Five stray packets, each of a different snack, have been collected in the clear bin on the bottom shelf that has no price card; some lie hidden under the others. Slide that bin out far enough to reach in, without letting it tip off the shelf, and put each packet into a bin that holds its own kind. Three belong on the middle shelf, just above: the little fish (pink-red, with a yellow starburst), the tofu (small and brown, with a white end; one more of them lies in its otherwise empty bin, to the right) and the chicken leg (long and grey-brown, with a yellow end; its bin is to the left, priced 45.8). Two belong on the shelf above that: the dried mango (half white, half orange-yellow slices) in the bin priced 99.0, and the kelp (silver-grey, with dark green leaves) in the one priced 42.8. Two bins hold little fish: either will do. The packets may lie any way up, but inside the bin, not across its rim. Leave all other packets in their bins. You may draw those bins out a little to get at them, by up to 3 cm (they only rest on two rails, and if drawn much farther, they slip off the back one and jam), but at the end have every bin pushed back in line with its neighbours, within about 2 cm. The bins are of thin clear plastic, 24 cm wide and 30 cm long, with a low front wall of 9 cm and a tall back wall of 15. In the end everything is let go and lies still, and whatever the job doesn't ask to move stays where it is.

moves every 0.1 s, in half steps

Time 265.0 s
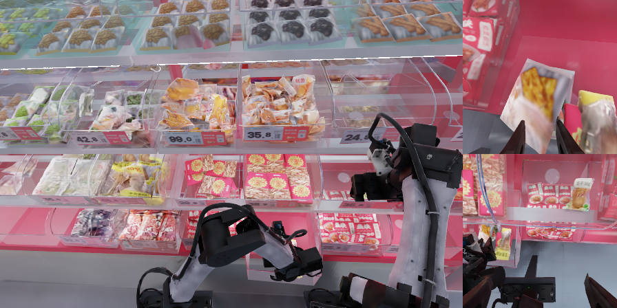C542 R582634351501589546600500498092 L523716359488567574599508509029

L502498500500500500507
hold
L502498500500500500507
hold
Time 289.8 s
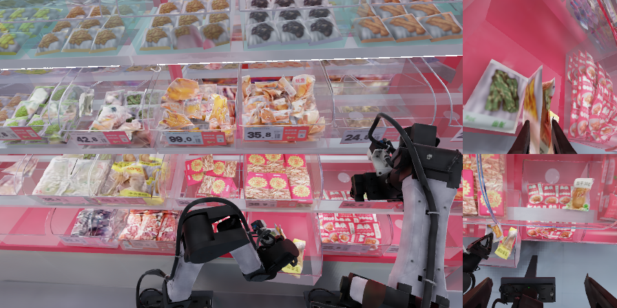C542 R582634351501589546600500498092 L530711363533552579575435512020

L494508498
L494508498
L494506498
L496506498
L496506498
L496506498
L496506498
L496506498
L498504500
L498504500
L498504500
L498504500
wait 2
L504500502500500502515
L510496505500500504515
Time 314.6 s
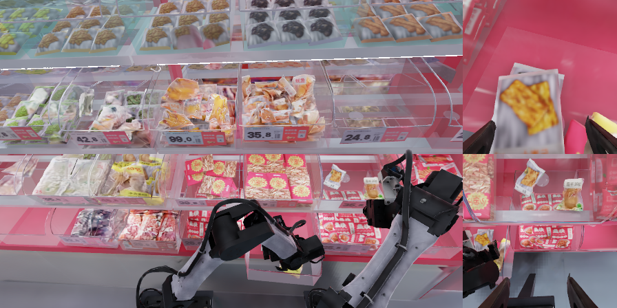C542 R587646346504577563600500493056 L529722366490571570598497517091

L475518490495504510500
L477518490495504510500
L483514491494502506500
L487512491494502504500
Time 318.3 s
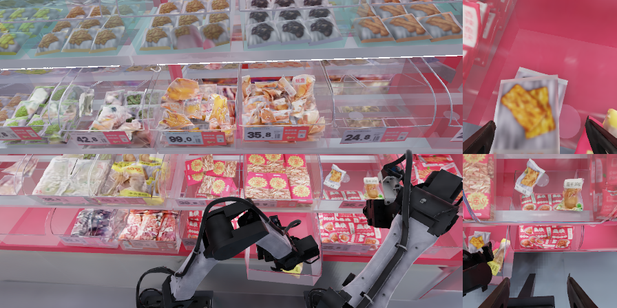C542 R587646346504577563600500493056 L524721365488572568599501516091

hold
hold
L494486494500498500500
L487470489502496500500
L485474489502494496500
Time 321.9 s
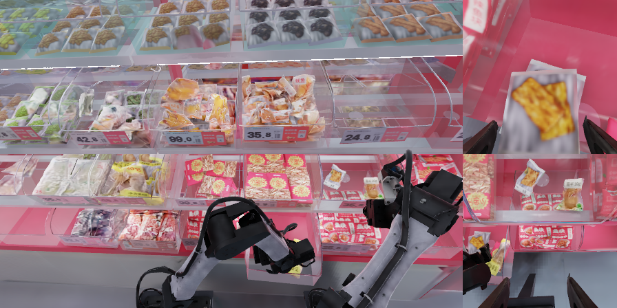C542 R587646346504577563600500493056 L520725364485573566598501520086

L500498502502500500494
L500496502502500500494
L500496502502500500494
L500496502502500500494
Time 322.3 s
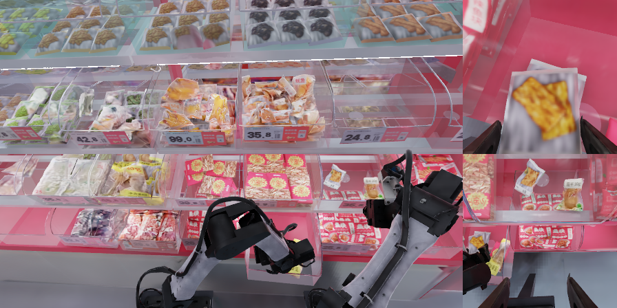C542 R587646346504577563600500493056 L520725363485573566598502520078

L500496502502500500494
L500496502502500500494
L500496500500500500494
L500498500500500500494
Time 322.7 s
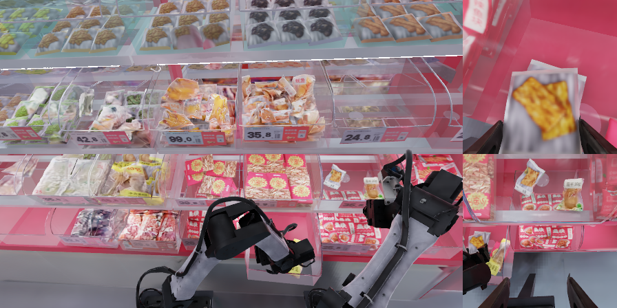C542 R587646346504577563600500493055 L520725364485573567598502520074

L500498500500500500495
L500498500500500500507
hold
hold
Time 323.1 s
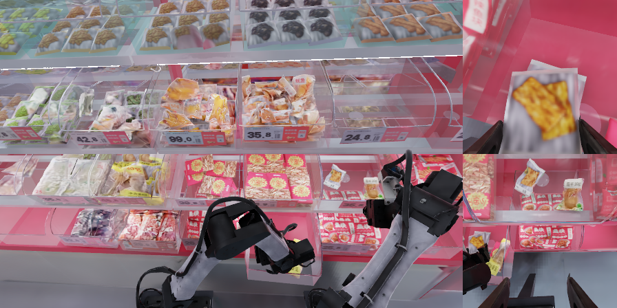C542 R587646346504577563600500493055 L520725364485573567598502520074

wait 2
L522464492502502494500
L541430485505504488500
L535426481503502490500
L536430477503500492500
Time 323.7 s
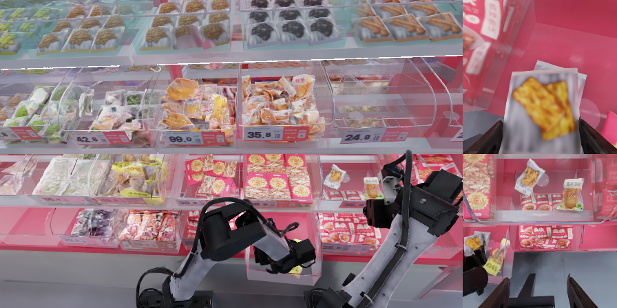C542 R587646346504577563600500493055 L518720361482573566598506519074

L535442481503498492500
L537450485503498488500
L541452491505500484500
L544454493505500482500
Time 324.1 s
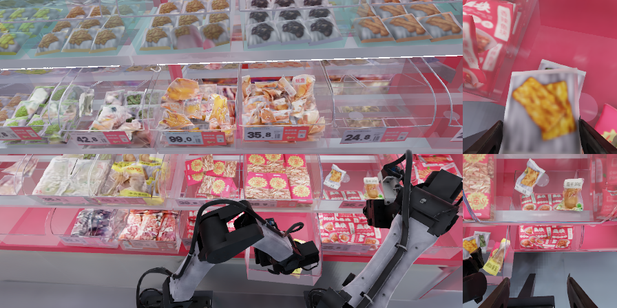C542 R587646346504577563600500493055 L518716359480573565597508521074

L542460497505502484500
L538466497505502486500
L536468499503502486500
L536468499503502486500
L536468499503502488500
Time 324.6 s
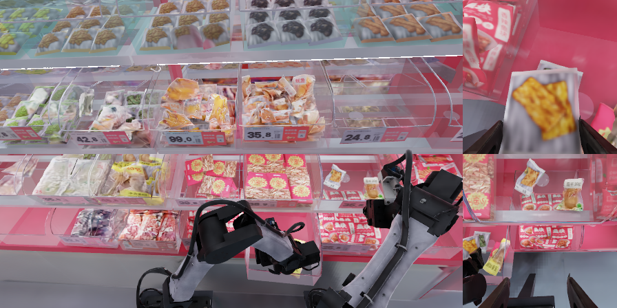C542 R587646346504577563600500493055 L519715359481573566598507521074

L536470499503502488500
L532474498503502488500
L518486499501502492500
L506496500
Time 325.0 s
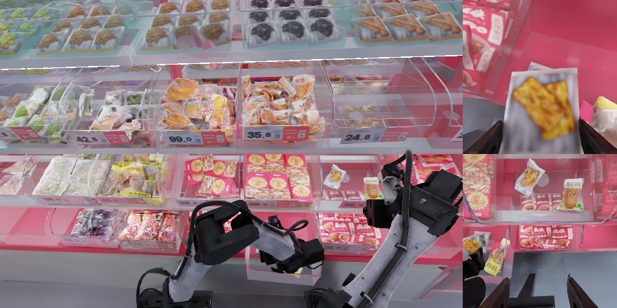C542 R587646346504577563600500493055 L522712358485573567598502520074

hold
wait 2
L489482493500502504500
L477462488500504506500
L473422482504508506500
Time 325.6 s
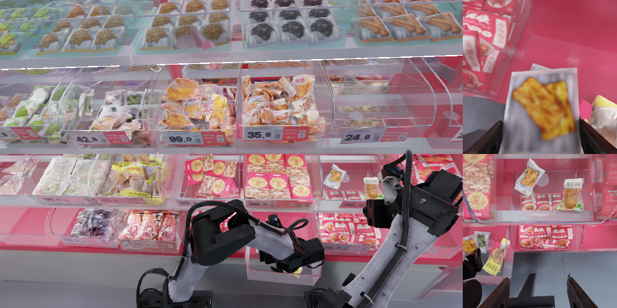C542 R587646346504577563600500493055 L522707357485573567598502519074

L471398480506510506500
L465384480509512507500
L467382484509514509500
L469384490511514509500
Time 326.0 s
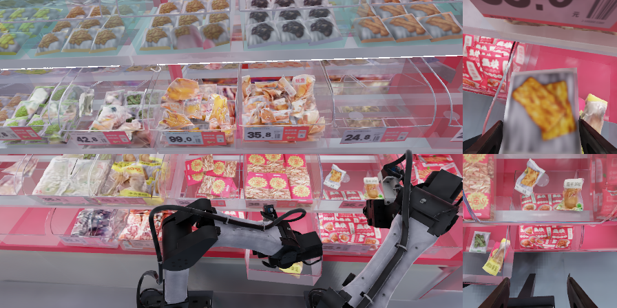C542 R587646346504577563600500493055 L516687354487571570599503514074

L475386492511514507500
L476392496513514507500
L476400498513514507500
L474404500513514509500
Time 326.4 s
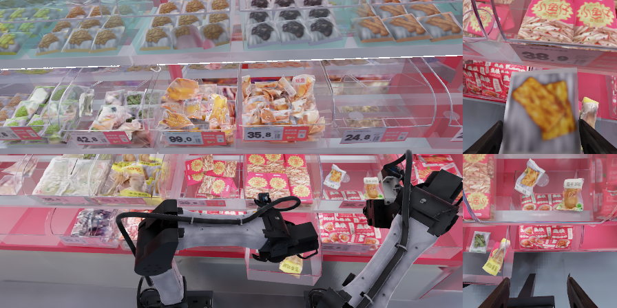C542 R587646346504577563600500493055 L511669352491567574600504509074

L472402502513514509500
L462382505515516511500
L451362510519516511500
L439348518523516510500
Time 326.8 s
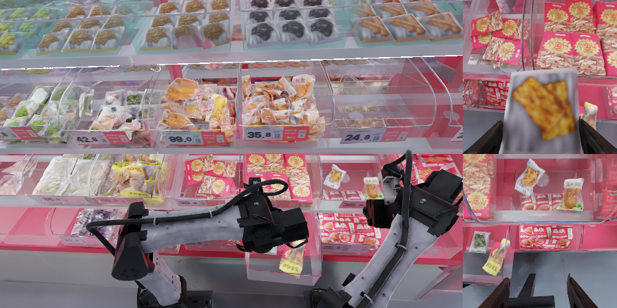C542 R587646346504577563600500493055 L503648352495562579600506503074

L432346529525516512500
L424350537527516516500
L419354542528516520500
L413362544528514526500
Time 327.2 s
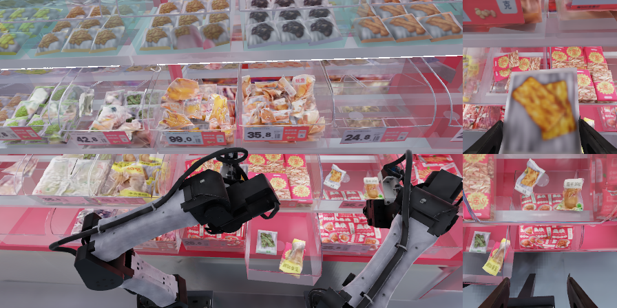C542 R587646346504577563600500493055 L490622356502550587600502496074

L415370544528514530500
L425392543524512532500
L433410541519512537500
L439424546517512537500
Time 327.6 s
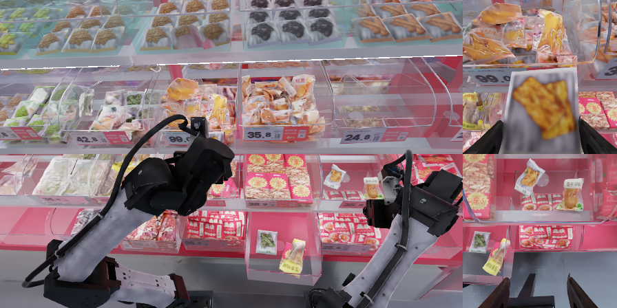C542 R587646346504577563600500493055 L475601363501534594600504497074

L444428552515514535500
L450444582509514537500
L462458613505516538500
L478480636500516530500
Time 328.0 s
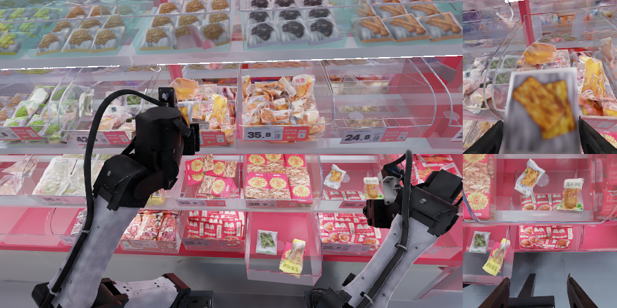C542 R587646346504577563600500493055 L458586375490521597599511507074

L497504655496516522500
L510506636499512508500
L512494607506506496500
L510508582509500489500
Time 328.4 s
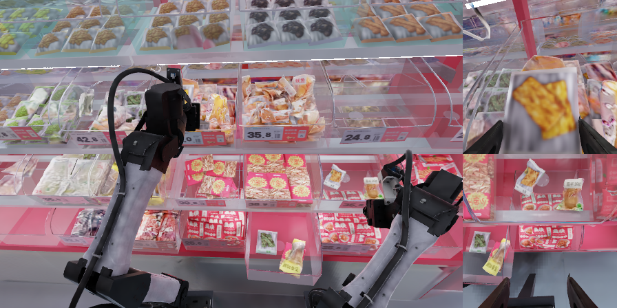C542 R587646346504577563600500493055 L457585396489519598599514508074

L503520570513494485500
L500538560505494486500
L496558554495496488500
L495548546493496492500
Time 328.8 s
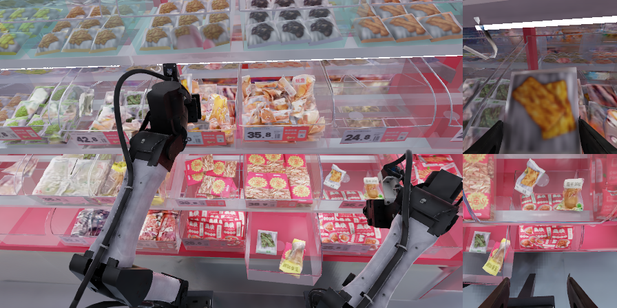C542 R587646346504577563600500493055 L457583401487510599599505512074

L499546540494498494500
L503548536490500499500
L502550534488500501500
L502546532488502501500
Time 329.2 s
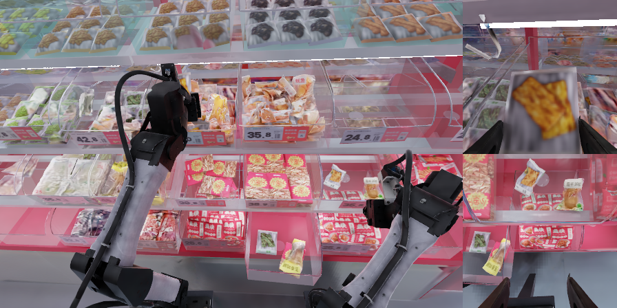C542 R587646346504577563600500493055 L456583402487509599599502513074

L502546532488502503500
L504546532488502503500
L504546530488502503500
L506540526490502503500
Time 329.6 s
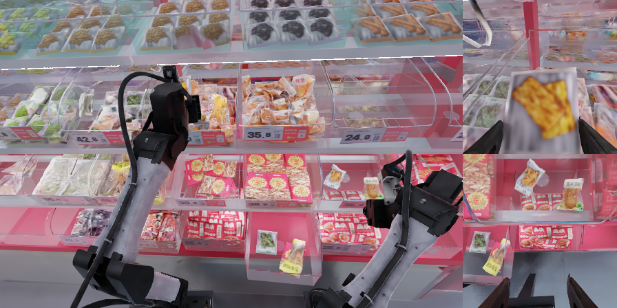C542 R587646346504577563600500493055 L456586404485511598599503514074

L505522516
L505520512
L505520512
L505518510
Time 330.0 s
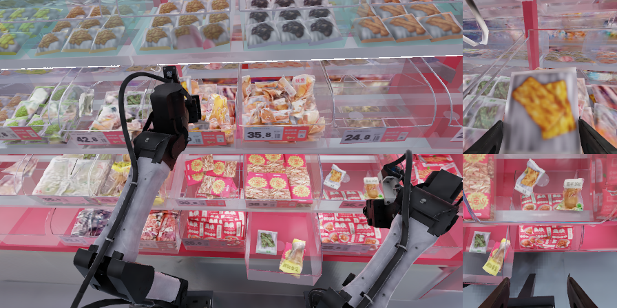C542 R587646346504577563600500493055 L456587405486511598599503514074

L505518510
L505516510
L505514508
L504512504
L504510502
L502508502
L502508502
L502506502
L502506502
L502506502
L502506502
L502506500
L502506500
L502504500
L502504502
L502504500
L502504500
L502504500
L502504500
L502504500
L502504500
L502504500
L502504500500500498514
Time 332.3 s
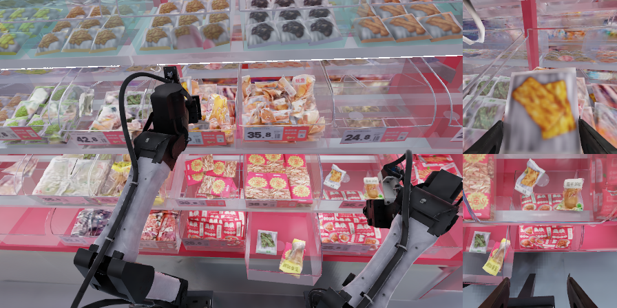C542 R587646346504577563600500494055 L456588405486512598599504513077

L502504500500500498513
L500498498500500498506
L500486498
L500486498
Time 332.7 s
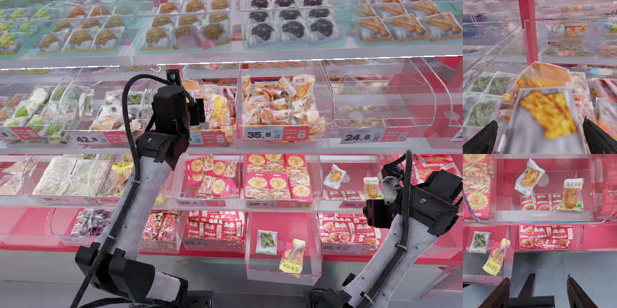C542 R587646346504577563600500494055 L457590406487515598599505513086

L498484496
L505474486508498497500
L512466473512498497500
L510464471512496497500
L506460466514494497500
L494458466514492497500
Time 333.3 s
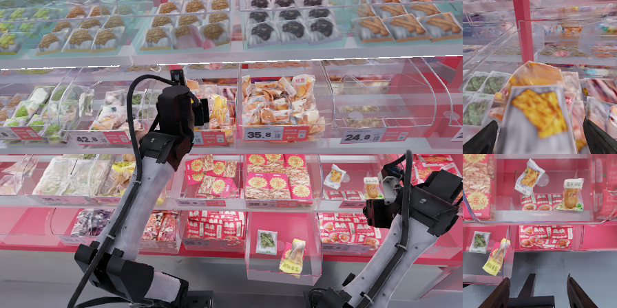C542 R587646346504577563600500494055 L460590405488514598599503512086

L487456465514490499500
L486456467514492499500
L484456467514492499500
L484456469514494499500
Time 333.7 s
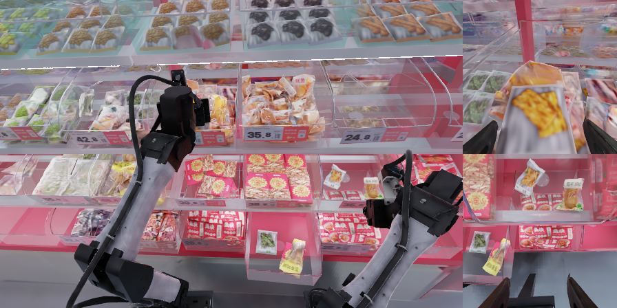C542 R587646346504577563600500494055 L460590405487514598599503513086

L486456469514494499500
L486456469512494501500
L486456469512494501500
L486458471512496499500
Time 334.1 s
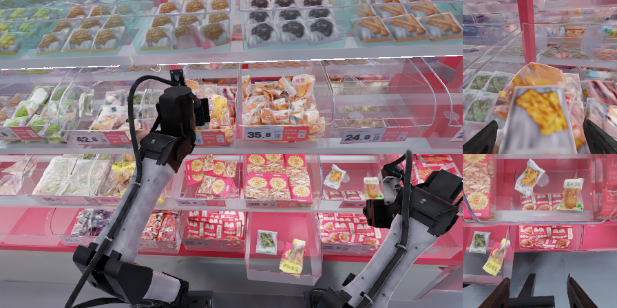C542 R587646346504577563600500494055 L460589403485513598599502515086

L488464479510498499500
L493474488508498501500
L500486496
L502492500
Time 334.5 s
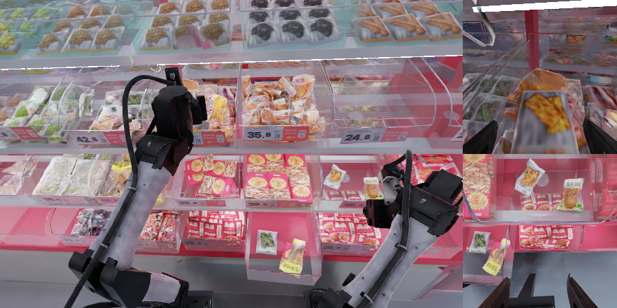C542 R587646346504577563600500494055 L458585401484509598599501516086

L500496500
L500496500
L500496500
L500496500
L500496500
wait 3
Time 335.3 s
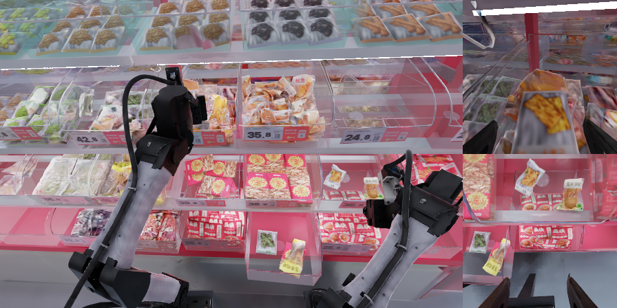C542 R587646346504577563600500494055 L458585401484509598599502516086

hold
hold
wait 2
L512490477498504496500
L525478454495508492500
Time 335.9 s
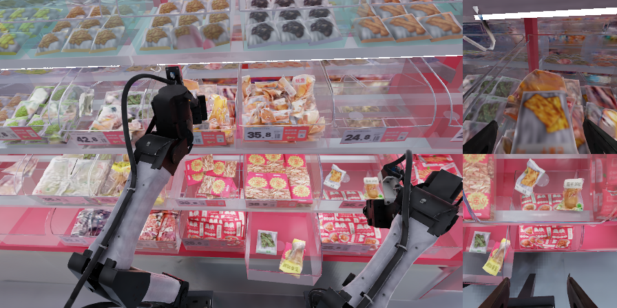C542 R587646346504577563600500494055 L460584400486510598599503514086

L556486414489514487500
L574494382486516479500
L579528376484514479500
L574558386482506479500
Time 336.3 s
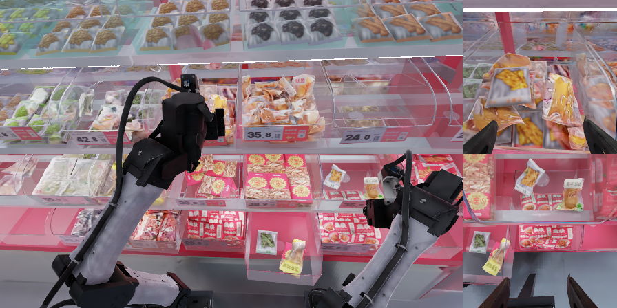C542 R587646346504577563600500494055 L475585380503520598600499497086

L570600411481498485500
L571632433479494489500
L579668454478488500500
L588684466478486504500
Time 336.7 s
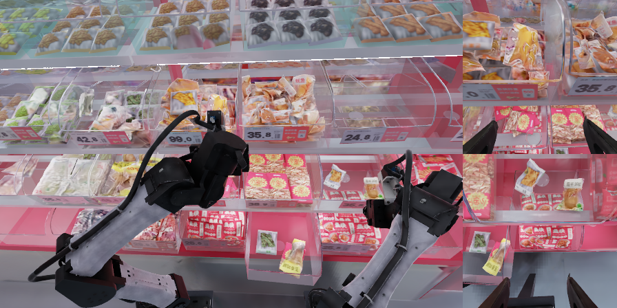C542 R587646346504577563600500494055 L490604367509532594600496491086

L580688474480484503500
L572688475482486503500
L558682476484486501500
L555680478486486501500
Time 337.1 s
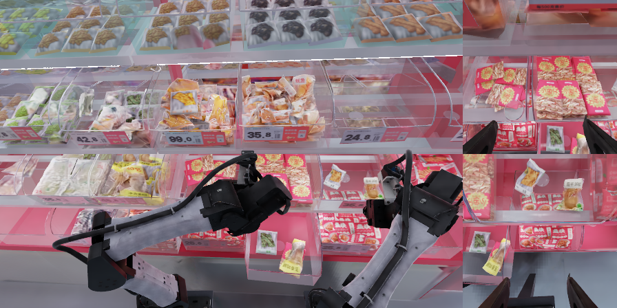C542 R587646346504577563600500494055 L504633362506543590600500494086

L553684480484486503500
L551688480484486505500
L547692481482486505500
L543694481480488505500
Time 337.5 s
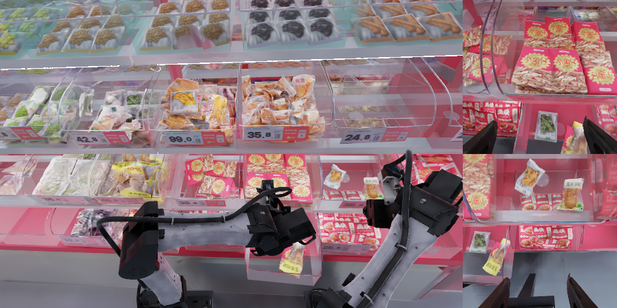C542 R587646346504577563600500494055 L516661360500550586600501499086

L533698484478488508500
L527700484479488510500
L509698489477486512500
L496692494475486512500
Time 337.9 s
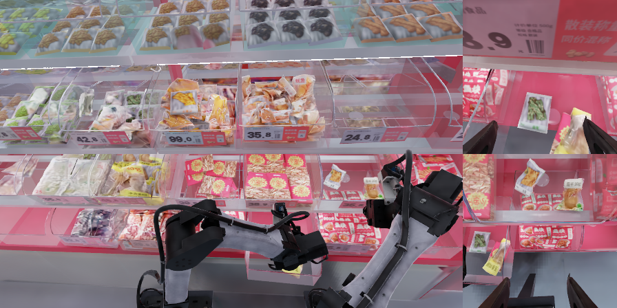C542 R587646346504577563600500494055 L525690359496559580600502504086

L480652497478490506500
L470614498482492501500
L454578503486494505500
L450566504489494509500
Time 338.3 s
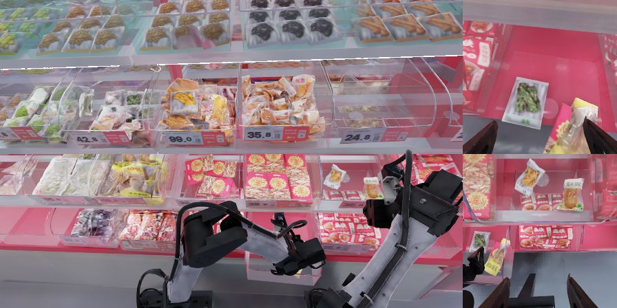C542 R587646346504577563600500494055 L527704360498566575600497506086

L446558502491494513500
L448550500493496515500
L452540499495498514500
L456534499495498514500
